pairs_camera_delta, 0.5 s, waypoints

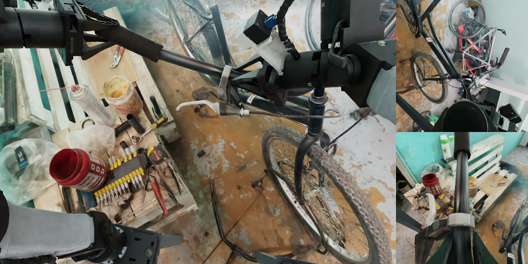R 77 -104 446, -79 -6 61, 34 -87 35, 25. L -165 -189 449, 75 -22 62, 38 -62 -68, 35. Camera 827, -8 -40 -91

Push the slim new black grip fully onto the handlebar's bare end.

R: position x=+0 y=+0 z=+0 rotation rx=+0.1 ry=+0.0 rz=+0.0 grip=-25 | L: position x=+10 y=+4 z=+9 rotation rx=-2.7 ry=+8.6 rz=-3.4 grip=-35
